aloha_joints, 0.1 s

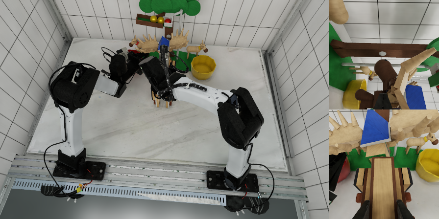R joints 50 108 81 -15 43 30, 409 -3 189, 87 -2 -50, -2 -100 1, 31. L joints -18 121 58 62 13 -91, 518 86 156, 85 -53 -4, 4 0 100, 0. Camera -147 -41 847, 48 3 -88, 7 -100 1
[-0.323, 2.115, 1.015, 1.082, 0.226, -1.581, 0.00, 0.867, 1.886, 1.419, -0.262, 0.748, 0.530, 0.34]

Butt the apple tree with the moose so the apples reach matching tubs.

[-0.336, 2.046, 1.053, 1.010, 0.205, -1.581, 0.00, 0.867, 1.886, 1.419, -0.262, 0.748, 0.530, 0.00]
